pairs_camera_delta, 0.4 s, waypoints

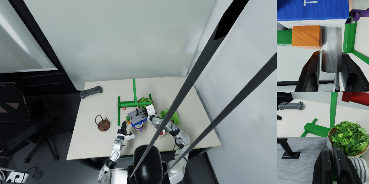R 45 137 911, -45 -36 82, 88 -35 33, 5. L -94 228 921, 19 -72 67, 4 68 73, 25. Camera 1023, -1 -62 -78

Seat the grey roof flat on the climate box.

R: position x=-1 y=-3 z=-3 rotation rx=+0.1 ry=-0.3 rz=+0.3 grip=+14 | L: position x=-1 y=+0 z=+0 rotation rx=-0.1 ry=-0.1 rz=-0.1 grip=-25
